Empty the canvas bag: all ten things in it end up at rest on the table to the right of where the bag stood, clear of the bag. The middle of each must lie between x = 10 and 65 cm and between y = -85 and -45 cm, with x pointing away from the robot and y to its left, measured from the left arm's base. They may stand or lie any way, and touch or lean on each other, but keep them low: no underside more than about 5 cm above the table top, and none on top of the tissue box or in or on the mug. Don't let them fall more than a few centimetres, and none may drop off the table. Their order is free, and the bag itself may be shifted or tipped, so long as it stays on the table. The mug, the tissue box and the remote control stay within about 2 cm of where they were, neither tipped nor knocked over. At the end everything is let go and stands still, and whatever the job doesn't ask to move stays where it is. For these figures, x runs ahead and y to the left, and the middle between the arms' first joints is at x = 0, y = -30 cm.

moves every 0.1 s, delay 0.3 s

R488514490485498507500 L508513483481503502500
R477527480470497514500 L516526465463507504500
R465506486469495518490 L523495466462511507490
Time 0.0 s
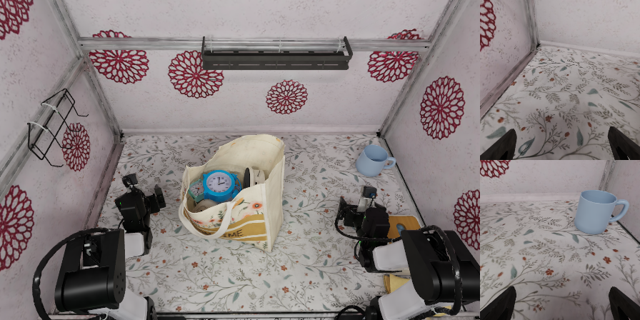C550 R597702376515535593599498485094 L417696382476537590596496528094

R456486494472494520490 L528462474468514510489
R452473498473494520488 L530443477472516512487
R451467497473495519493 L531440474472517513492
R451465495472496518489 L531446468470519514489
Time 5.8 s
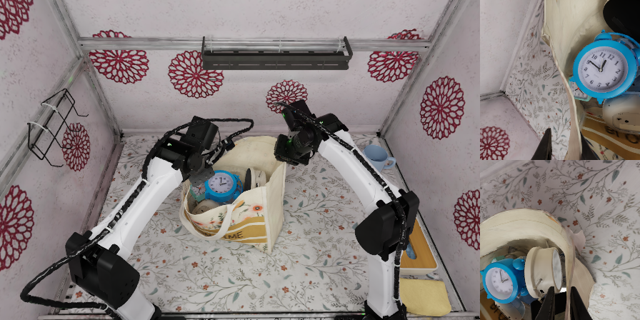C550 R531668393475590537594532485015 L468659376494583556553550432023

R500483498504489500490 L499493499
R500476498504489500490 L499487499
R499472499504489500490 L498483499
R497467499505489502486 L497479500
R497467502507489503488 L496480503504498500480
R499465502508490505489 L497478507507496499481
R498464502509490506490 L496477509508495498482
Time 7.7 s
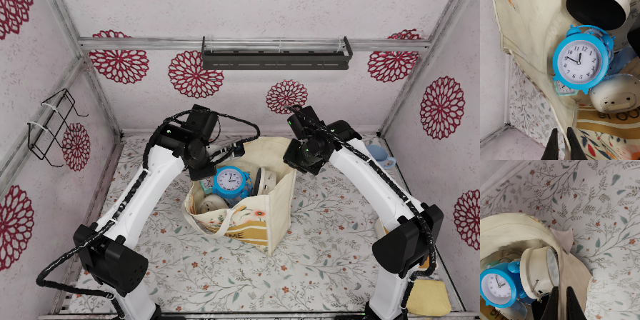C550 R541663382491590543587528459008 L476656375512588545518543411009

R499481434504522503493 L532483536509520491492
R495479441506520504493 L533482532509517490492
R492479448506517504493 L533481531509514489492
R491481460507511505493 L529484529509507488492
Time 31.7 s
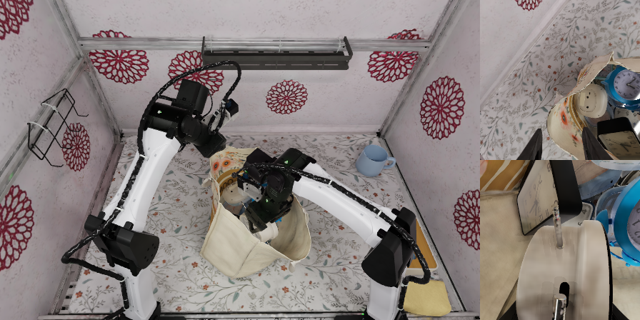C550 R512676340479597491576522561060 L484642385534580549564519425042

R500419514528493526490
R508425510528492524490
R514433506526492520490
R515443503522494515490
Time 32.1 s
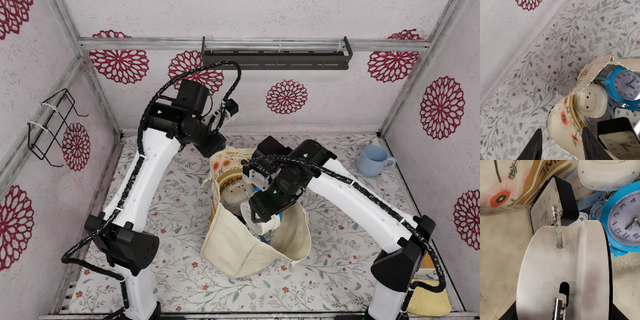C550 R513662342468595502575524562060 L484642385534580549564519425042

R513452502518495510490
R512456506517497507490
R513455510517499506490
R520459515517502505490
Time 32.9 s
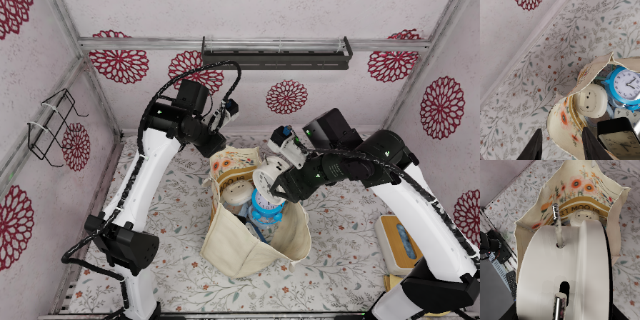C550 R522633345448581528567518572059 L484642385534580549564519425042

R534476538519508499490
R541485548517511498490
R545493557516513498490
R548506563512514497490
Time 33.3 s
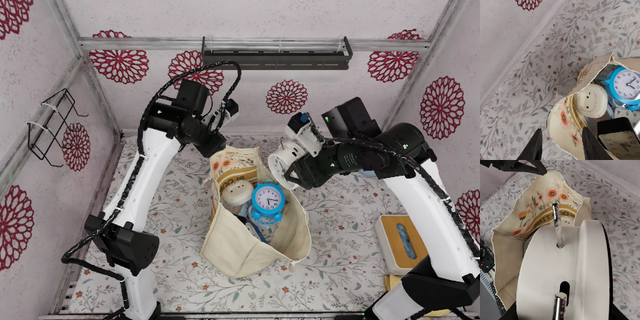C550 R531629354453579539573510567059 L484642385534580549564519425042

R547516565509513496490
R544524566506511497490
R542531568504510497490
R540536568502509498490
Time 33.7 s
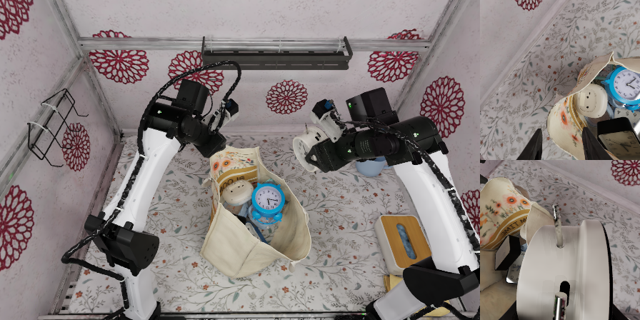C550 R548632368463578550584504555059 L484642385534580549564519425042

R538538566502508499490
R536540563501507501490
R536543560500507502490
R534547557499507503490
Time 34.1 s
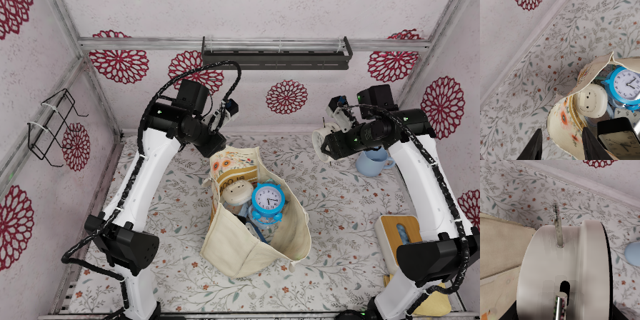C550 R564645386474583550591503541059 L484642385534580549564519425042

R533549555498507503490
R530549552498507504490
R529548550498507505490
R527549546498507506490
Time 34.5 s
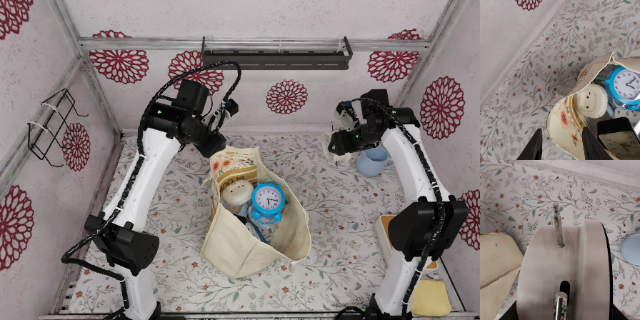C550 R577665402479588543595508530059 L484642385534580549564519425042

R526552543497508506490
R522546539499506505490
R518539536500505504490
R510525526503503503490
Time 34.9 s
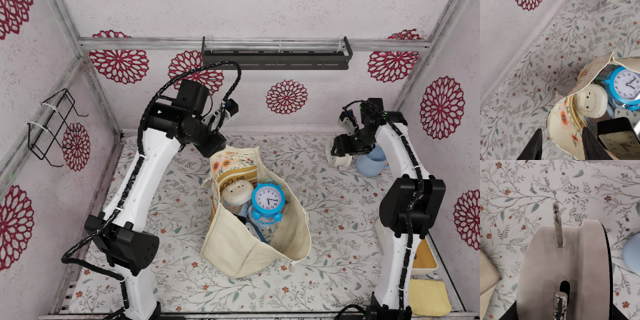C550 R587686415479592534597514520059 L484642385534580549564519425042

R504514516505501502490
R500505508505500501490
R499502507505500501490
R499498507505500501490
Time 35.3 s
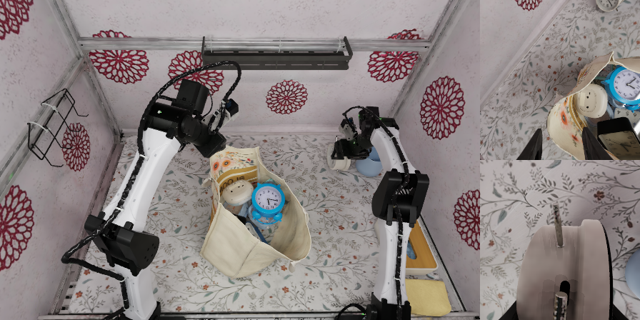C550 R593702423479593531597518514059 L484642385534580549564519425042

R499498505504500501490
R499497503503500501490
R500497503503500501490
R499497502
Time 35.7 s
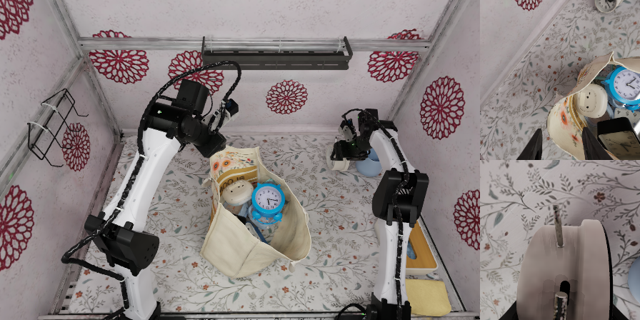C550 R593704424478592532597518514059 L484642385534580549564519425042

R499497502
R500498502
R500497502
R500497501
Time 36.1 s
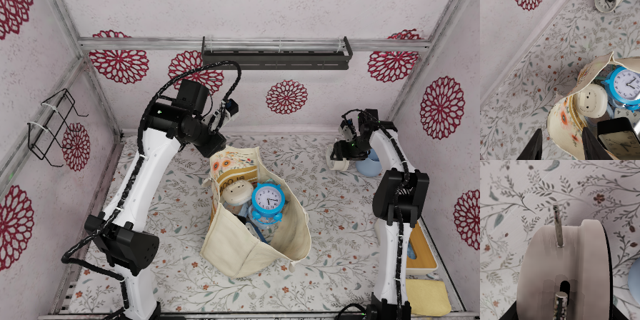C550 R593704424478592533597518514059 L484642385534580549564519425042

R500498500
R500498500
R501498500
R501498500
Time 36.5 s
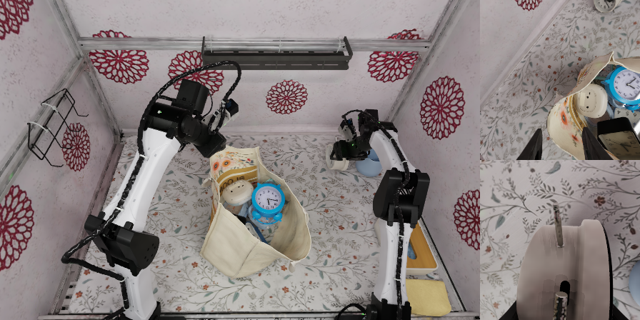C550 R592704425478591534597519514059 L484642385534580549564519425042

R501498500
R500498500
R501498500
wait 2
R500498500500500499522
R500498500500500499522
R501498500500500499517
hold
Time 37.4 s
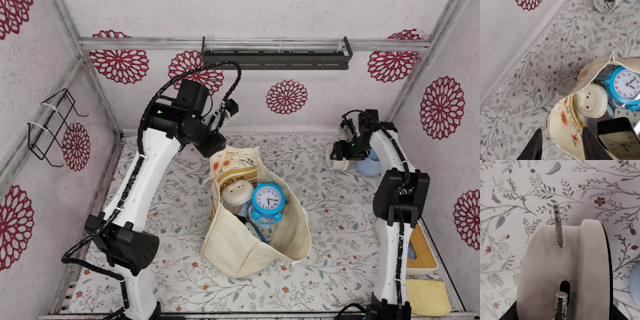C550 R592704425477591535597519514061 L484642385534580549564519425042

hold
hold
R504484491500502498500
R508468483500505497500
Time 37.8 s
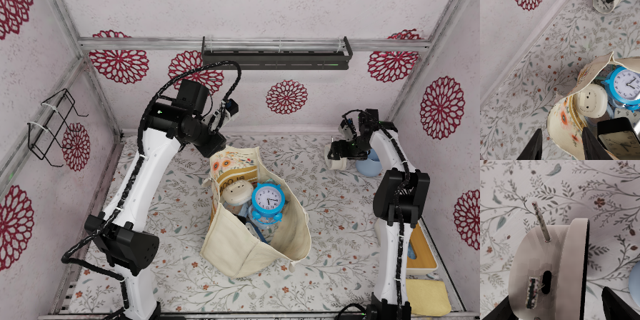C550 R592704425477591535597519514080 L484642385534580549564519425042

R506452461499507496500
R502444442498509495500
R497446430497509495500
R493450430497508495500
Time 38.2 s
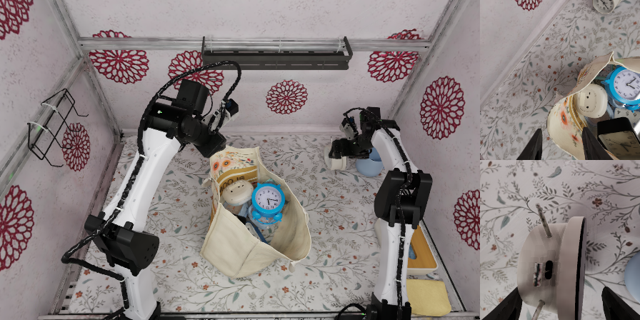C550 R593698423479591536598518513080 L484642385534580549564519425042

R490458433496507495495
R483464433495505495495
R475468434495501496491
R472468434495499496493
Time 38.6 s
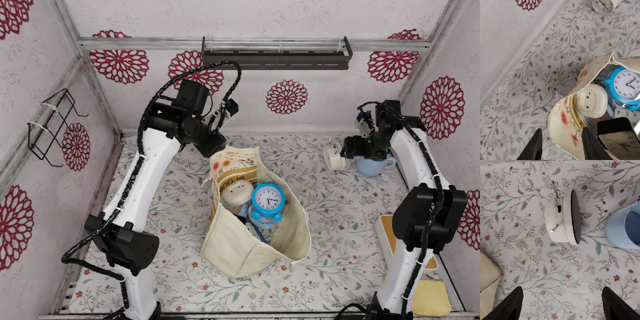C550 R593675403486590541599513505079 L484642385534580549564519425042

R465471438496496497487
R459474440496493497491
R451482444496488498484
R446486448496485498488
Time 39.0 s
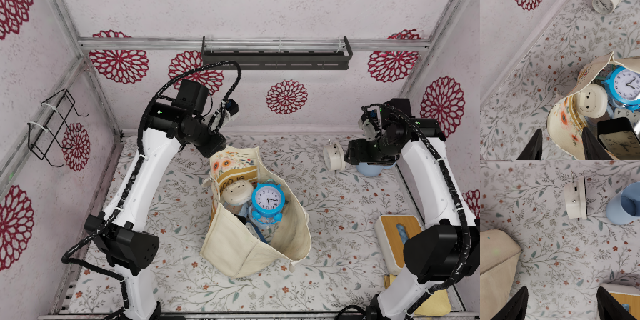C550 R584657383488589543599510507067 L484642385534580549564519425042

R442489453496482498485
R439489457497480498490
R435491462498479499488
R432493465499478500492
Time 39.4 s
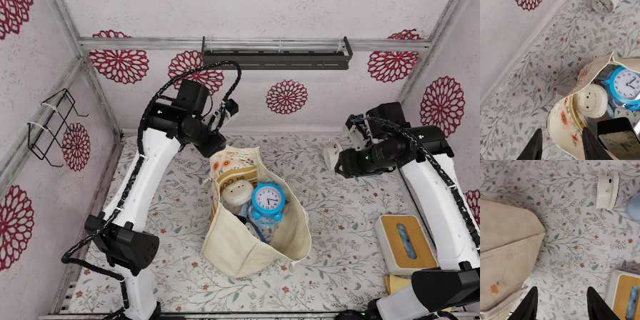C550 R566646366481589542597510523047 L484642385534580549564519425042

R423498473500479503491
R415503481500480505495
R411522491498484508495
R410535499496487510500
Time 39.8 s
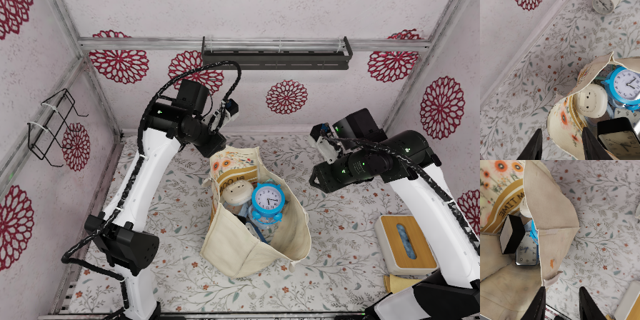C550 R543640352468587537586511549032 L484642385534580549564519425042

R424555507492496513500
R435567513488503515500
R447575514483512518509
R451571512480518522509
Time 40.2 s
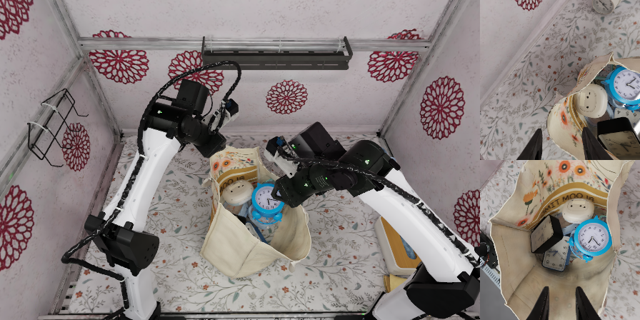C550 R518644345455585528574517565026 L484642385534580549564519425042

R459568503478521522524
R467567495476522521520
R480560488479518515524
R489553485482514509515
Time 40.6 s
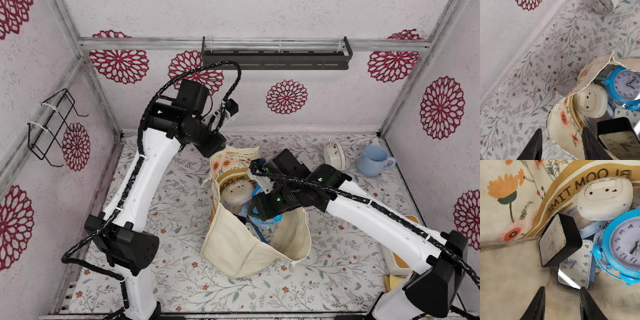C550 R507669346448584517578537550039 L484642385534580549564519425042

R491530491489508507507
R490513496495504506500
R490505499498502504500
R493506499
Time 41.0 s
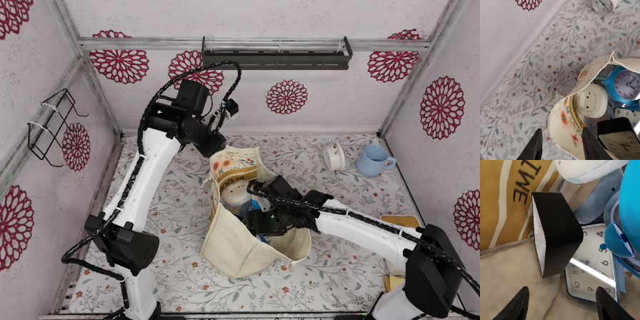C550 R505690341443582509581553525067 L484642385534580549564519425042

R496509497
R497509497
R498510497
R499509497
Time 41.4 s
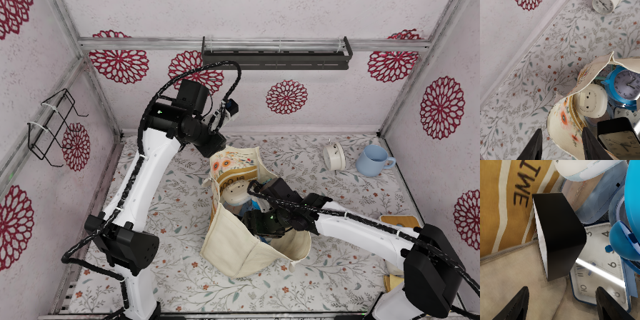C550 R503690342440579509579557521067 L484642385534580549564519425041

R500508498
R500506499
R501505500
R501503500
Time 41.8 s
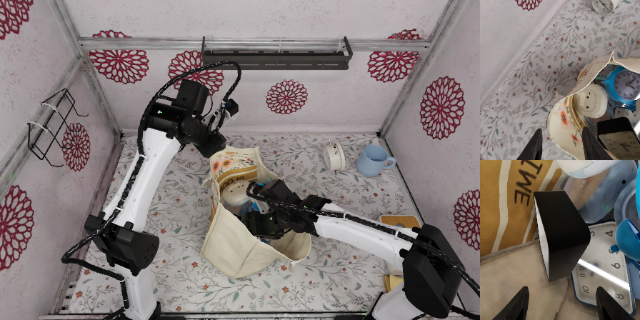C550 R503691341439579509579558521067 L484642385534580549564519425041

hold
hold
hold
R489505502500495504500
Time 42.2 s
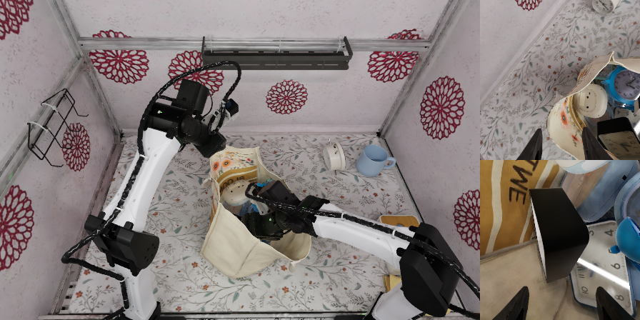C550 R502692341440579508579558521067 L484642385534580549564519425041

R477509504499491508500
R471520505499493507500
R472524506500497504500
R478516503502498503500
R484509500501499502500
R491502502
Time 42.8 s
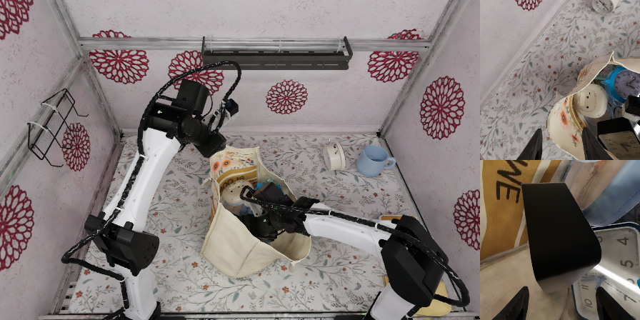C550 R498699341438578503577560522067 L484642385534580549564519425041

R496500503501500500500
R498499502501500500460
R498499502501500500460
R499499502501500500477
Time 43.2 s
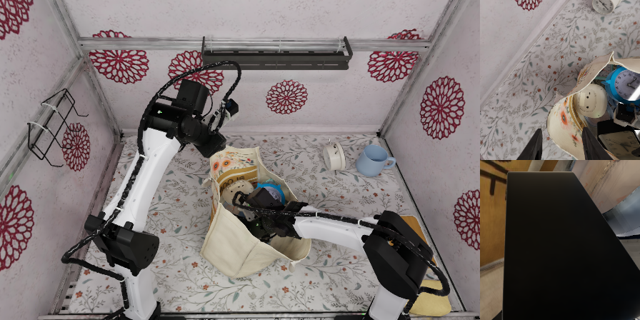C550 R493703341437578501576561523067 L484642385534580549564519425041

R500500502501500499478
R500500502501500499478
R500500502
hold
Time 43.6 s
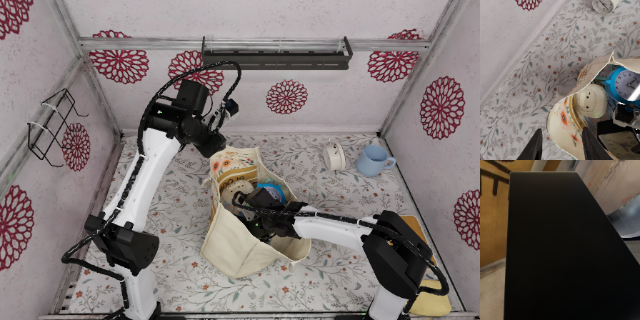C550 R493703340436577501575562524049 L484642385534580549564519425041

hold
R504494503502499498490
R508489504504499497490
R511485505505498496490
R514482506505498495490
R516478506506498495490
R518475506507498495490
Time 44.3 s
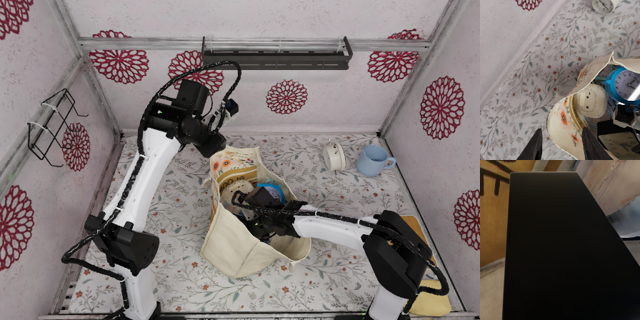C550 R493702341438578501576560525048 L484642385534580549564519425041

R516477506507499497490
R513480507506500499490
R510484508506501500490
R508485509505501501490
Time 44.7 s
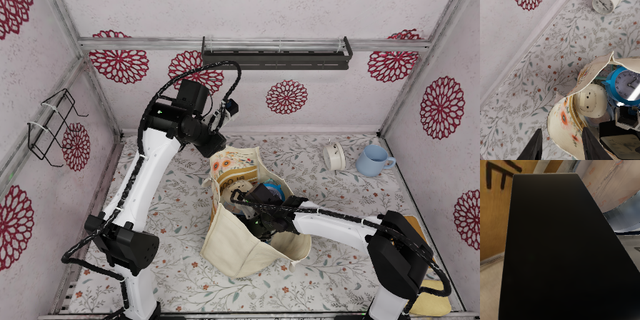C550 R495700340442581499578556529047 L484642385534580549564519425041

R508485509505501501490
R508485509505501501490
R506487509504502501490
R503491507503502501490
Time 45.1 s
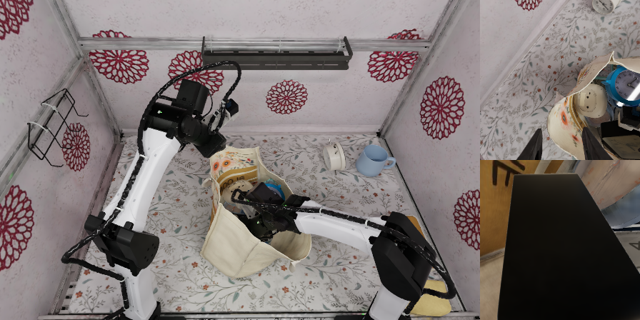C550 R496699340443582500578555530046 L484642385534580549564519425041

R500495505
R499498503
R498498502
R499498502
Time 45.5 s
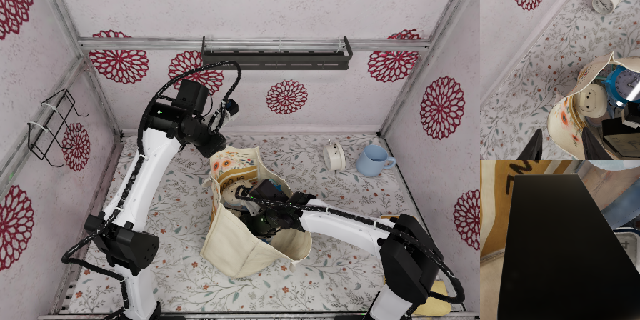C550 R498696341443582502578554532046 L484642385534580549564519425041

R499498502
R499499502
R499499502
R499499502
R499499502
R499499502
R498499501
R498499501
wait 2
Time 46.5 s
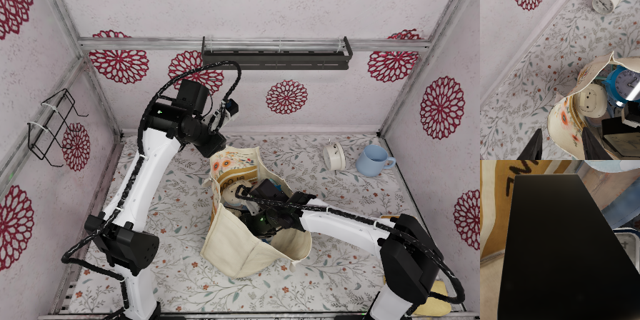C550 R498696341443582503578554531046 L484642385534580549564519425041

hold
hold
hold
hold
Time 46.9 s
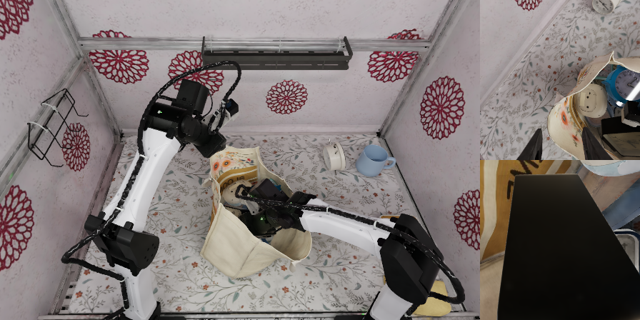C550 R498696342443582504579554531046 L484642385534580549564519425041

R524495494504494487490
R549490489508488474490
R560471490512487469490
R566460492514488467490
R558451496514494470490
R544442497513497477490
R527441496512502485490
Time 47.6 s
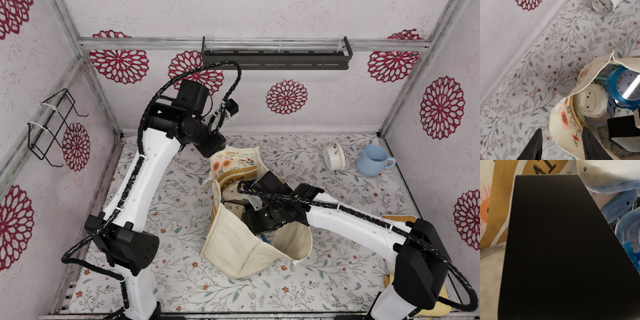C550 R505686343453588511582538543046 L484642385534580549564519425041

R518445495511505490490
R511457490509506494490
R506465488507507497490
R505470490506506499490
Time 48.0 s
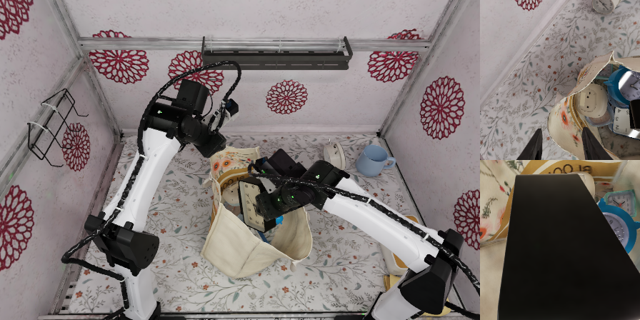C550 R516664348470590530587514547046 L484642385534580549564519425041

R504469492508505501490
R503466494510502503490
R502465494511499504490
R505460495515493503490
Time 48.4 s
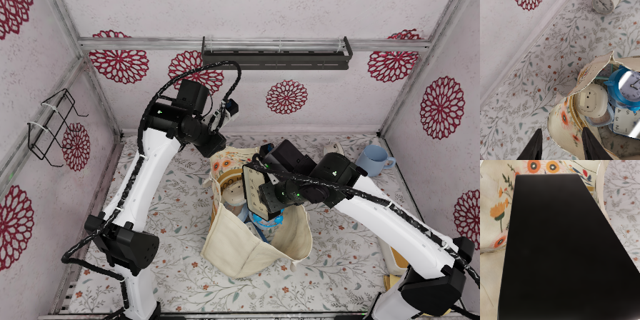C550 R517649348473586543590507544046 L484642385534580549564519425041

R506456496519488501490
R521455497523483494490
R533455499525481488490
R550464512523485478490
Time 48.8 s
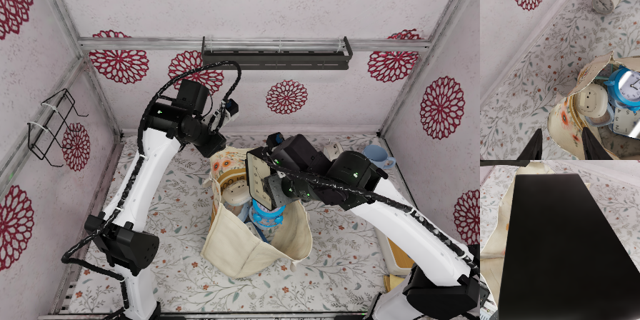C550 R520638348470579554589503545046 L484642385534580549564519425041

R562475525520491470490
R565495537513496463490
R561512541506497459490
R557530539497497458490
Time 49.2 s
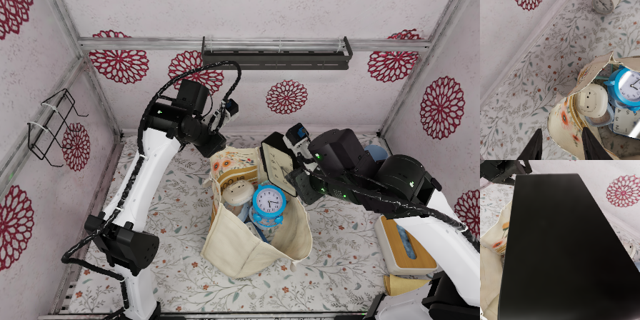C550 R533623349470567567582482555046 L484642385534580549564519425041

R553541538492498459490
R550557533485497461490
R548568529480497463490
R546572527477496467490
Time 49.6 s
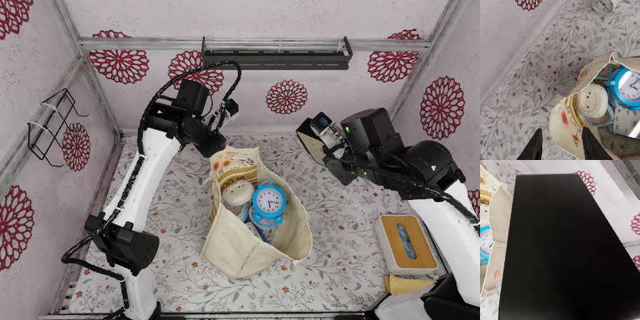C550 R556623362498567574571448548046 L484642385534580549564519425041

R544573526475496471490
R542574524472495475490
R542576521470495477490
R541578518466495480490
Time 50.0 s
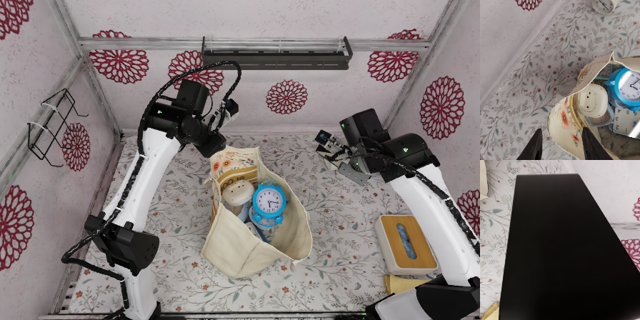C550 R575642369526576559550437559046 L484642385534580549564519425041

R541580515464495483490
R540580512463495487490
R539580509462496490490
R532571507467498493490
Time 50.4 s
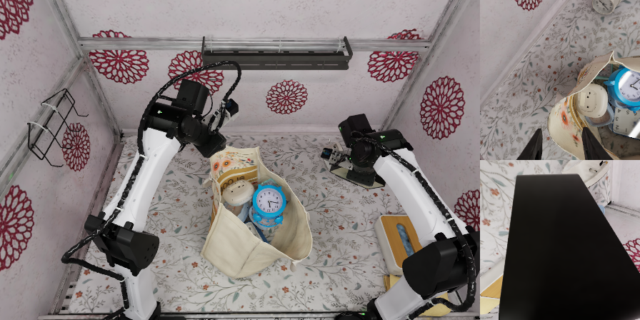C550 R591663377544582536536447577046 L484642385534580549564519425041

R525560507472499496490
R512543501482499498490
R503531495488498499490
R497523490491498500490
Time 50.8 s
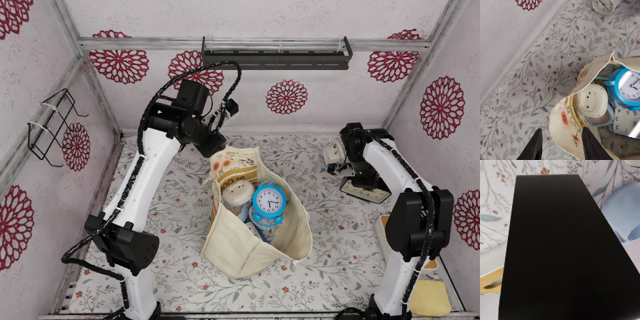C550 R605687383553584508532471590046 L484642385534580549564519425041

R496523487491498500490
R496521485490498500490
R496518485490499500490
R496515485490499500490
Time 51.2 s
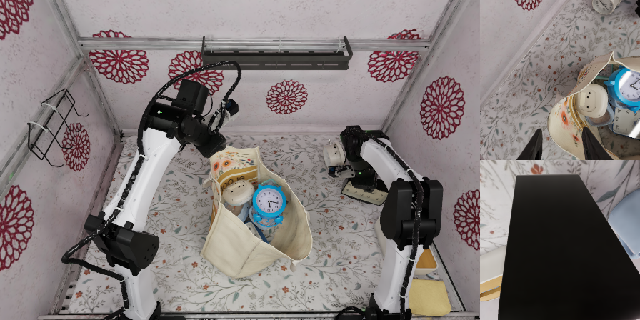C550 R608693386554584505532474591046 L484642385534580549564519425041

R495515485490499500490
R495515485490499500490
R496515485490499500490
R497514485490500500490
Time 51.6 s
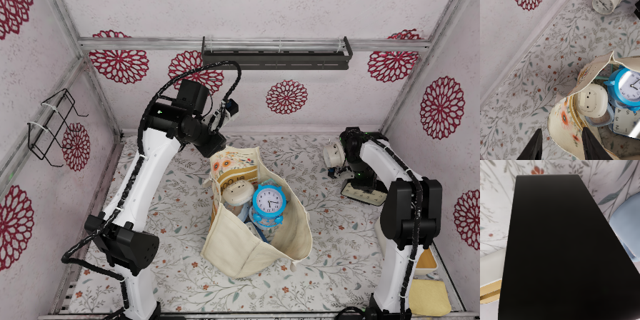C550 R608695386554584505531474592046 L484642385534580549564519425041

R498512487491500500490
R498508491494500500490
R498503495
R498500498
R498499500
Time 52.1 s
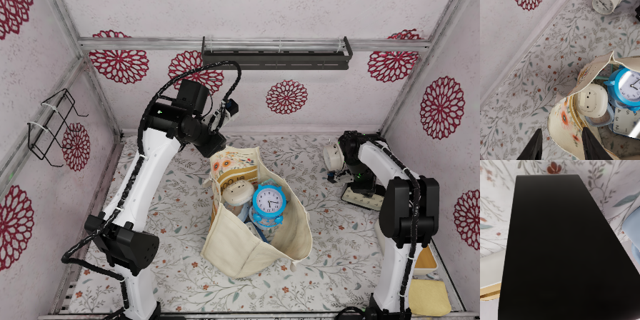C550 R608698383554584499531481593046 L484642385534580549564519425041

R498499500
R498499500
hold
hold
